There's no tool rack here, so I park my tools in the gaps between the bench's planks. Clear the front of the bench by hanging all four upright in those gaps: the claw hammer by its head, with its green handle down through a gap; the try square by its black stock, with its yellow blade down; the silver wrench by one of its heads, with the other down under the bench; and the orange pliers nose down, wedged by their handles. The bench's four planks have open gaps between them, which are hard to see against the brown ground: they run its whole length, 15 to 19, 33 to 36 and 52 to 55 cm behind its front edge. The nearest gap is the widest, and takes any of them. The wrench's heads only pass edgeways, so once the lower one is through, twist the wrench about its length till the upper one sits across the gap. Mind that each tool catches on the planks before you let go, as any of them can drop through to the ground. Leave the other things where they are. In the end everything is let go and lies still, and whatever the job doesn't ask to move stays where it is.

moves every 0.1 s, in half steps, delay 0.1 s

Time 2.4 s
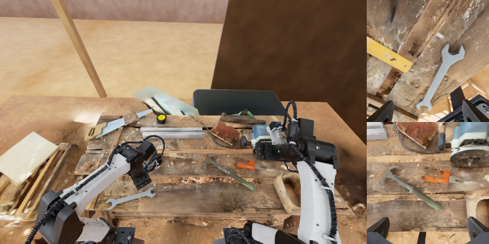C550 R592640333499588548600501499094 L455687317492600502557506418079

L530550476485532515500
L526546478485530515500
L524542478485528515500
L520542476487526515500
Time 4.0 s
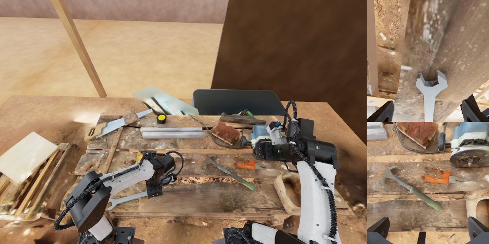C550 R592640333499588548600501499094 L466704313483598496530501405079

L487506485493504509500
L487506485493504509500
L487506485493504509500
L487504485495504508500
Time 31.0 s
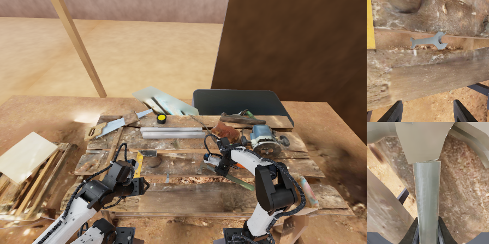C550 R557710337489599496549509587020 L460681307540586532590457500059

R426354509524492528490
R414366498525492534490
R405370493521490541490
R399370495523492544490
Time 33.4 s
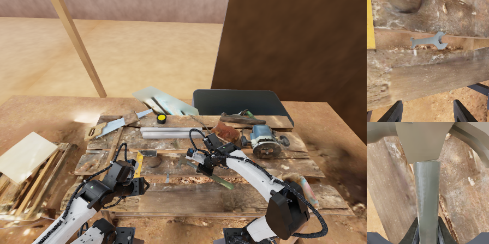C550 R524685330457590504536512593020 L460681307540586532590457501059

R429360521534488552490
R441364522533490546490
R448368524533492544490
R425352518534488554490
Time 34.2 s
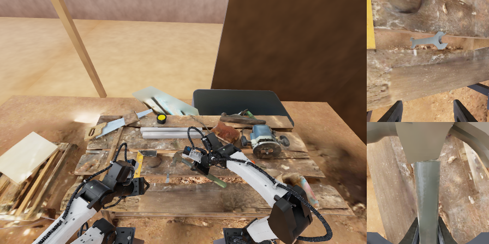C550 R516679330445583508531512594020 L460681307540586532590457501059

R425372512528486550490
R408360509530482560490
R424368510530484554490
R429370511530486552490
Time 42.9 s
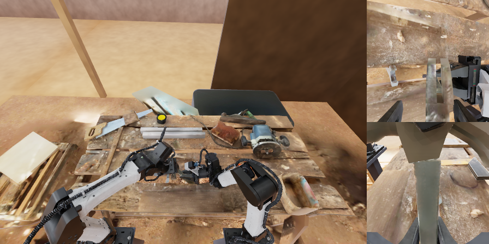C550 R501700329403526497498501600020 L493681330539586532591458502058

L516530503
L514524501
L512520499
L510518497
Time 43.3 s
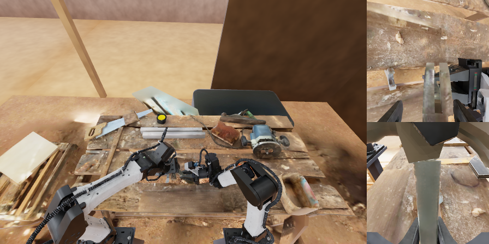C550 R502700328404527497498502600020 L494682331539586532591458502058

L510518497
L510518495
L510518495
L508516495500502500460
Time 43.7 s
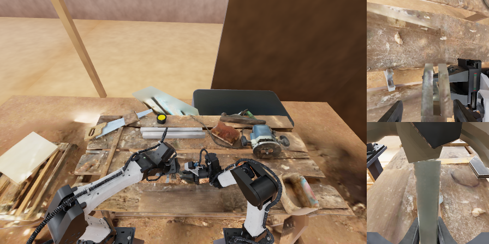C550 R502700328404527497498502600020 L494683331539586532591458502058

L504508500500500500460
L502502502502500500462
L492506501500498504477
L492506501500498502477
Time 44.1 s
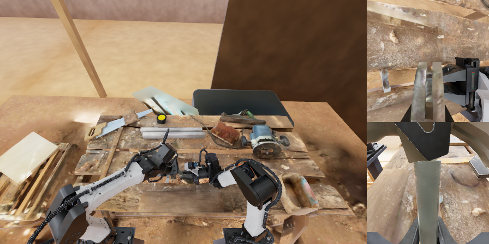C550 R501701328404527497498502600020 L496684330541585532590457501023

L492506501500498502477
L492506501
R500496502 L492504501
R498496502 L492504499
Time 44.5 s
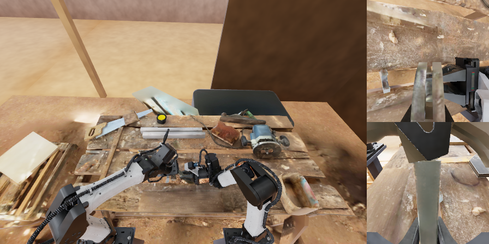C550 R502701328404527497498502600020 L496684330541585533590457500023

R498496502 L494504498
R498496502 L494502498
R498494502 L494502498
R498494502 L494502498
R498496502 L494502498
R498496502 L494502498
R498494502 L494502498
R498494502 L494502498
R498496502 L494502498
R502502502 L494502498
R506510502 L496502498
R510518501500500502534 L496502498
R514522501500500502534
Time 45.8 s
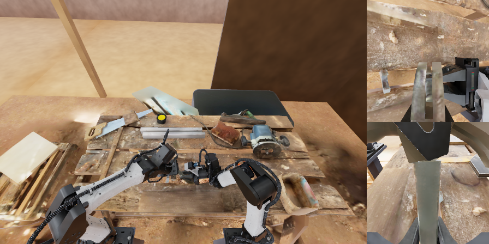C550 R501701328404527497497502600023 L496685330540585533590457501023

R518524499500502498525 L500496500
R528548496491508489500 L528472504499508486490
R550546496487510483500 L544460505502510478490
R570532495485512483500 L544460505502510478490
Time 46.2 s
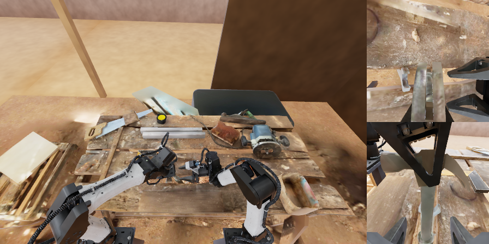C550 R501696329402519493492495600053 L490690330528590534595468506023

R588516494485512481500 L544460505502510478490
R595504485487510481500 L540464505503510480490
R570528473483506481500 L532472504503508482490
R564548469476506476514 L522482502501506488490
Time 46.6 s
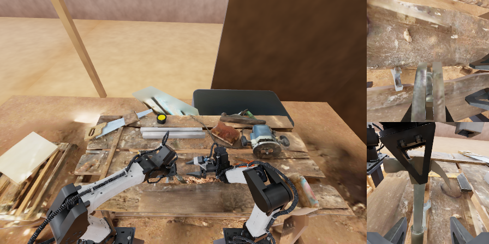C550 R511687333402518498496491600053 L493687330534588533593463504023

R562560473474508472514 L514488503501504492490
R569560485475516462521 L512490501502502494490
R572560495480520451515 L508492501
R574574493480522439521 L520506501504500504490
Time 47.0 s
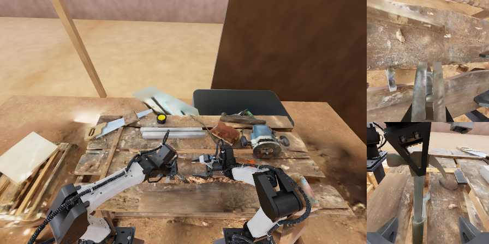C550 R518686334403522499498493600077 L494686330537587532592460502023

R582588492477524430515 L532520500507496512490
R591596487474522424507 L548542498512494523490
R597594481474520422500 L556562500514492533490
R584590470473514432500 L536560501512488533490
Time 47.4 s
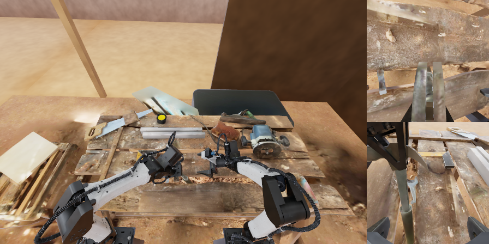C550 R525686340409541510507492599094 L501688329535587534593464499023

R588584463473510432500 L520568503515486537490
R594580463473508430500 L510576503517484543490
R585574462473506438500 L500564504517486539490
R593574461473506434500 L492568507519486541490
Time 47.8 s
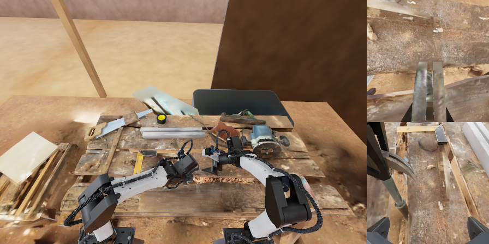C550 R533689345420558515512491599094 L511697328524590537597475497023

R603576458469506428500 L481566509521486545490
R618574463468506420500 L477562514523486544490
R626574465466506418500 L469560516523486544490
R631584458460506417500 L457538513521488537490
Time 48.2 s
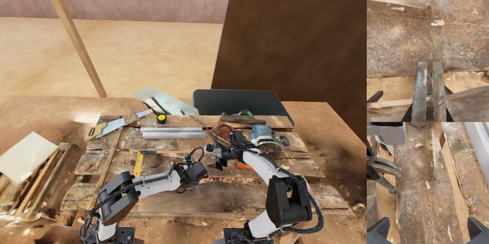C550 R542688350436573521516485598094 L515707328514590541599486497023

R608592442455502431500 L455522511518488531490
R612592438453502429500 L455510511516490527490
R618584441453502427500 L455508511516490527490
R629576450452502421500 L455508511516490527490
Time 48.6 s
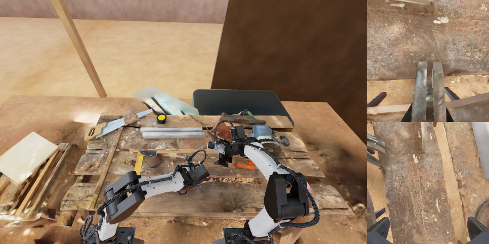C550 R552690354455586522518484597094 L515709329511590543599489498023

R637574452452504417500 L455508511516490527490
R614572436453500431500 L455506511514492525490
R617570429451500431500 L459504511512492523490
R623566431449500428500 L465502511511494519490
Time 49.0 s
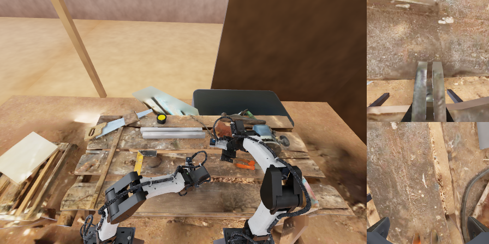C550 R562692360477595522521483596094 L514710329506589545600494499023

R634562442448500422500 L473500510509496515490
R638562440446500418500 L483506511509496509490
R615558425447498432500 L489504513508498505490
R611552422447498434500 L495510512506498502490
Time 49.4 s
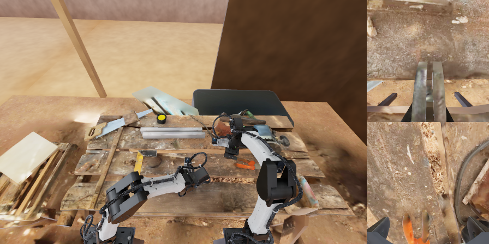C550 R572694364499598518522482596094 L510711329499589547600501501023

R596546419448496444500 L497510510
R597544425448496444500 L499514512
R595546423448496444500 L499518512
R594546421448496446500 L499520514506500498490
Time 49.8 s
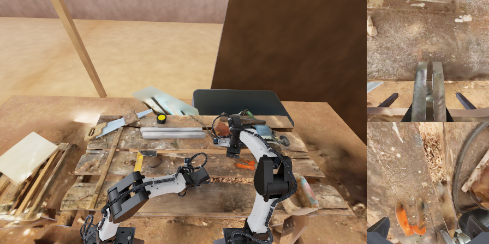C550 R579696366514598515522482596094 L510712329498589546600502501023

R584542418448496452500 L499516514506500498490
R576544416451494459500 L497514512506500498490
R570544415451494463500 L495516512
R568548413451494465500 L495518512
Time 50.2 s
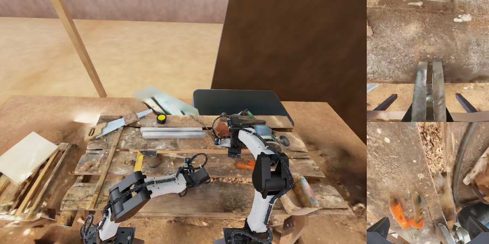C550 R583698366522597513522483596094 L510714329499588547600501501023

R566554413451494467500 L493520513
R564560413451494467500 L493522513
R564562413452492469500 L493524513
R560560411452492469500 L491520509
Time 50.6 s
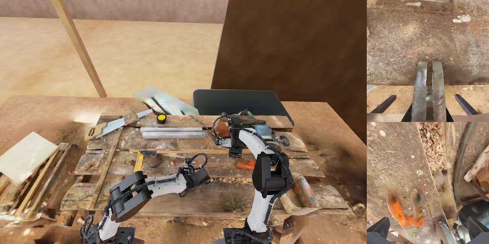C550 R584698366524596512523483596094 L511715330499588548600501501023

R558556412452492469500 L490518507
R556550412452492469500 L488516507
R554550412452492471500 L488516507
R554550410452490471500 L488516507
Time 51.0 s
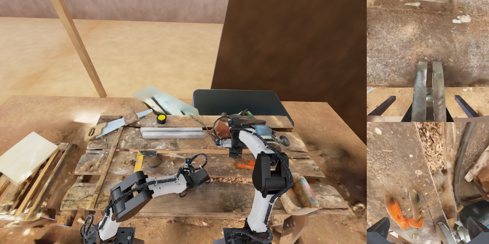C550 R585699367524596512523482596094 L511715330499587549600500501023

R554550412452490471500 L492512503
R550542418456492473500 L490512503
R539520433464494477500 L490512501
R530500448475496482500 L490512501
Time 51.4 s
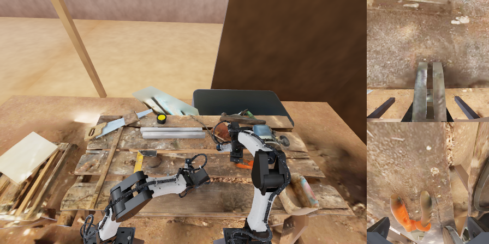C550 R589706361529596502520492598094 L511715331500587550600499500023

R521490460481496485500 L490510499
R514492469485498491500 L490510499
R508494475490500495500 L490510499
R503496486494500496500 L490510499
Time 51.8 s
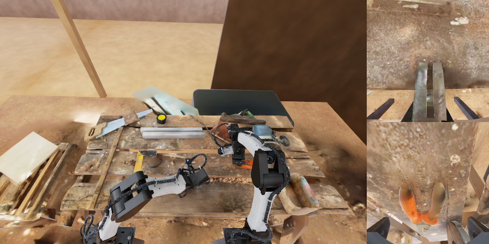C550 R591706357535593495518498598094 L511715331501587550600499500023

R499496492 L490510499
L490510499
R496498502 L490510499
R496498504 L490510499
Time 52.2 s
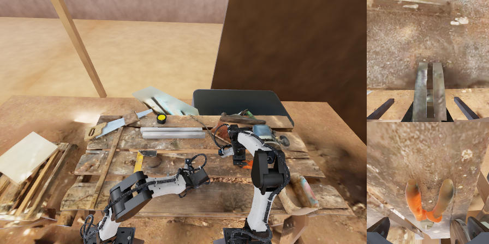C550 R592706355537593492518501598094 L512715331501587550600499500023

R496498504 L490510499
R496498504 L490510499
R498498504 L490512499
R498498504 L490510499
L490510499
R498498502 L490510499
L490510499
R508520501 L494506498496498504529
R518540499500502500500 L498500498496498504529
R522552500 L498500498496498504524
R525556506 L500502496494498502500
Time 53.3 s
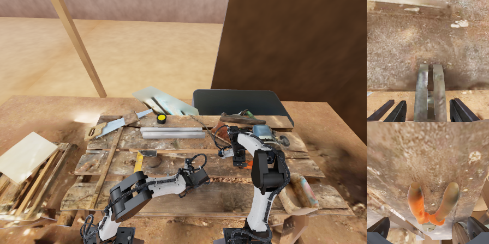C550 R593708354537593491518502598094 L511715331500586551600499501050

R521552509 L501476484494500502500
R515548509 L500452472492500503500
R511538509 L501426462492500503500
R511532509 L503400456492498501500
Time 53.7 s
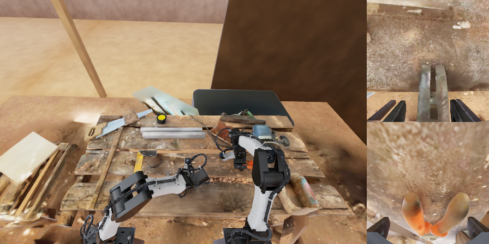C550 R595713353537593491519502598094 L510714331499586552600501501051

R511528507 L507400457494500498500
R508524505 L498400452492496497500
R508522505 L484406447490492501500
R506520504 L481426453488492503500
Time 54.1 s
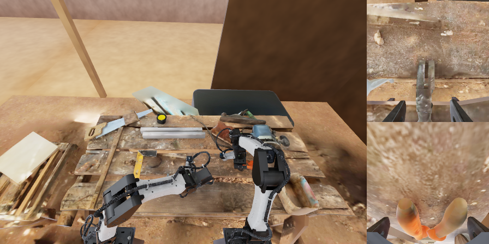C550 R596714354537593493519500598094 L512702328500585552600499502051

R506520504 L468430452486480497500
R506520502 L454434453483470493500
R506518502 L444430448481462491500
R504512500 L446422448479458488500
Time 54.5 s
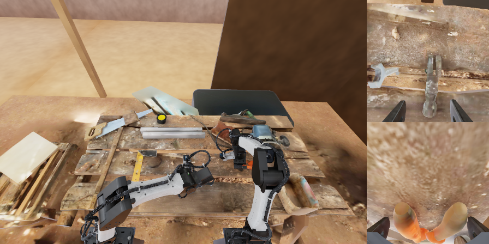C550 R596715354537593493519500598094 L509694325497586550599497511051

R504512500 L450426448479460488500
R504512500 L452436447477462488500
R504512500498502500460 L456450449477468492500
R504512500498502500460 L462458453477474494500
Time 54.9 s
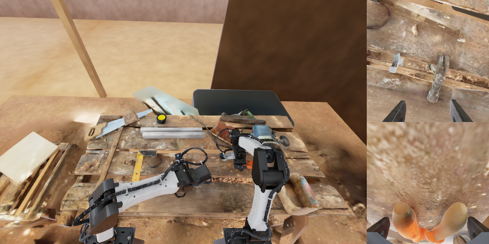C550 R596715354537592493518500598084 L504685321494588547595491529051

R500512498498502500460 L471468460480482495500
R498512498498502502460 L477474464482488497500
R498488500498502502460 L482476469484492497500
R496464500498502502460 L484476471486494497500
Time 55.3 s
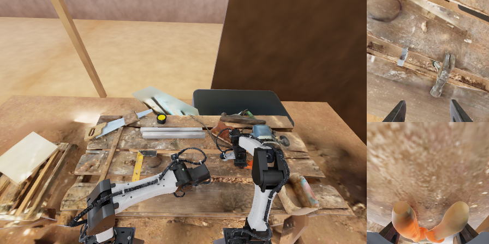C550 R597715354538592493518500598066 L502684319492589544593490536051

R490436495498502504490 L486476473486496497500
R483408489500502506490 L486474473486496499500
R485410489 L484478477488498499500
R470398480507500510490 L483488481490498503500
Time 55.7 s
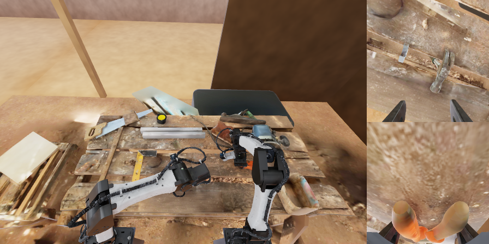C550 R596714353535593489518504598066 L502681318494591542592489538051

R454386471513502515490 L483500485492500507500
R439372462518502521490 L487506491494500506500
R449382466517502515490 L494506496
R441394458515502519490 L500504500
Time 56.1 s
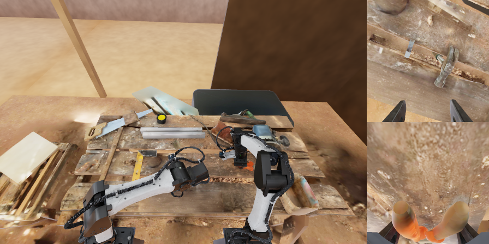C550 R591708351527596491519504598066 L500680316493592538592491539051

R432406453514504525490 L502504504
R428408447514506529490 L502504504
R418398448517506537490 L502504504
R412394452519506541490 L502504504
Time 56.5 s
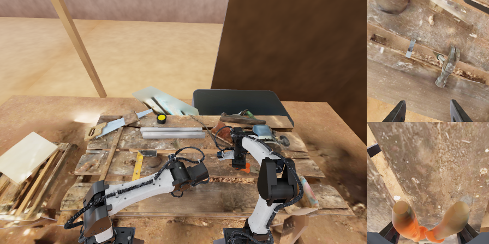C550 R583701346516599495519502598066 L500680315492592538592492539051

R421404460519504537490 L502504502
R417408458517504541490 L502504502
R411410458517502545490 L502502502
R423418464515502539490 L502504502
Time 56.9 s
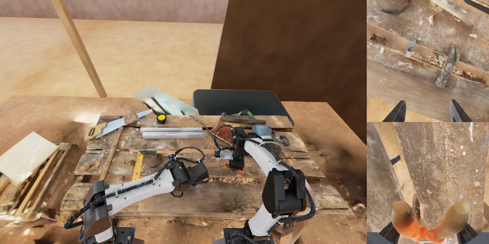C550 R573694341499600500520500598066 L500680315492592538592492539051

R417410464515502543490 L502504502
R409406465518500549490 L502504502
R424416470515500543490 L502502502
R416410470518498549490 L502502502
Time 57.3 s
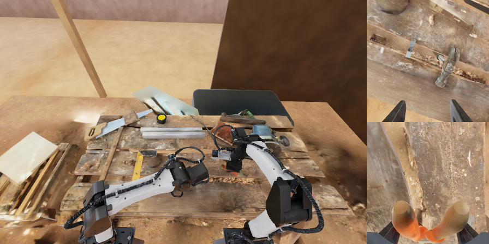C550 R564689338483598503520500598066 L500680315492592538592492539051

R408404473518498555490 L502502502
R398398471519494563490 L502502502
R390390476523492568490
R390390482523490570490
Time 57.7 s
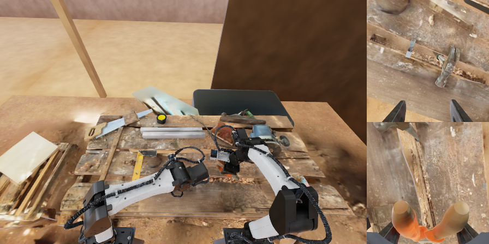C550 R555684334465594504519503598066 L500680315492592538592492539051

R393390484523488572490
R397392488522486575490
R401394489522486575490
R417398490523486563490
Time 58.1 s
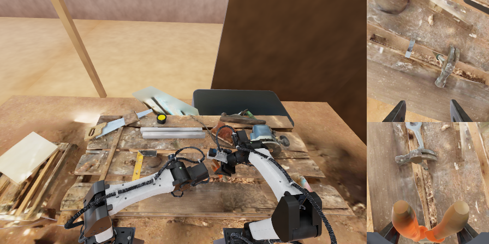C550 R545680332443582504515505599066 L500680316492592538592492539051

R423402492523486563490
R427402491523484563490
R431406491520484561490
R437408491520484559490
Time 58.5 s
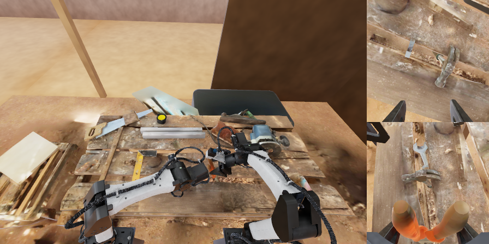C550 R539679332430571503512507599066 L500680316492592538592492539051

R443414492520484559490
R447420490518484557490
R453420491518486551490
R455422493518484549490
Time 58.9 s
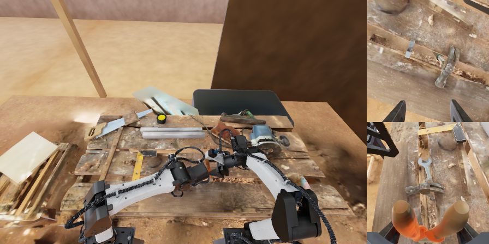C550 R535679330420561502508507599066 L500680316492592538592492539051

R457428493516484551490
R461430493515484547490
R467430492515486541490
R472422496517488537490
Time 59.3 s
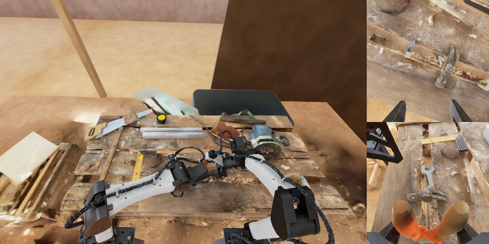C550 R532680330416553500505508600066 L500680316492592538592492539051

R474418496517490535490
R475422494514490533490
R475424494514490531490
R477428494514492529490
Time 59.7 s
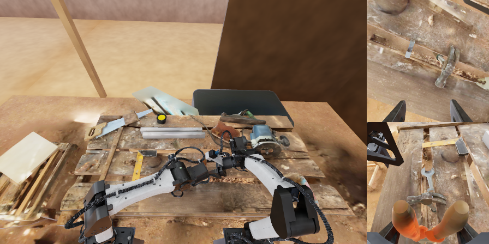C550 R532679330414551500504507600066 L500680316492592538592492539051

R481432493512492525490
R483440493510494523490
R485452493507494518490
R490466497503496514490
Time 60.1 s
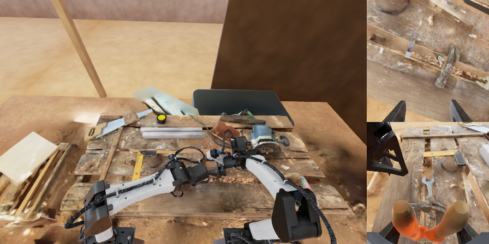C550 R530673330410544500501502600066 L500680316492592538592492539051

R492478501501498508490
R496488502
R498494502
hold
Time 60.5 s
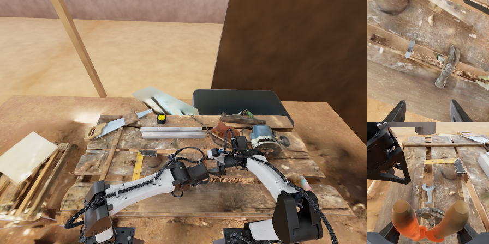C550 R529670330408540499500501600066 L500680316492592538592492539051

hold
hold
hold
R500518500502498502490 L489506515498490498507
